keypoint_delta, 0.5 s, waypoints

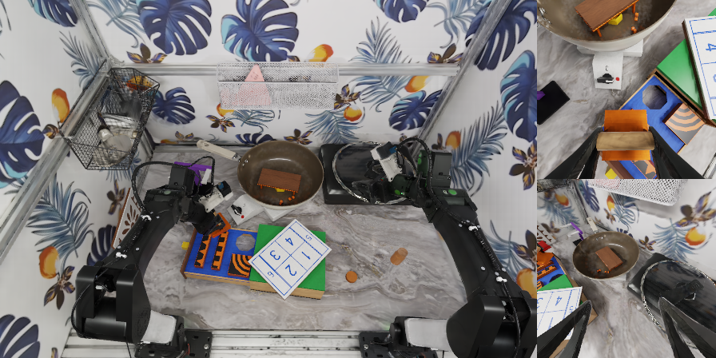R 285 620 503, -55 50 67, 77 0 64, 87. L -153 749 444, 43 85 32, 62 -1 -79, 56. Camera 902, 1 78 62, 100 -1 0

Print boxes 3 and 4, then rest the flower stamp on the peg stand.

R500500500497500496503500503 L456495506451492590485488506
